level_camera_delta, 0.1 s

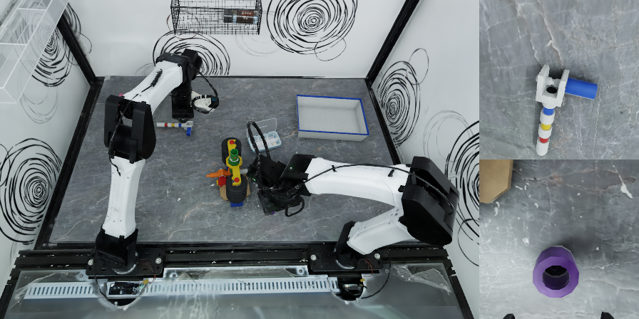R 121 783 344, -6 98 18, 95 -1 32, 56. L -174 760 661, -13 98 17, 11 18 -98, 47. Camera 860, 2 85 53, 100 -3 0

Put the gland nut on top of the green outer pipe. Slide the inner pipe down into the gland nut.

R500500500500500500501 L502506512502509499499
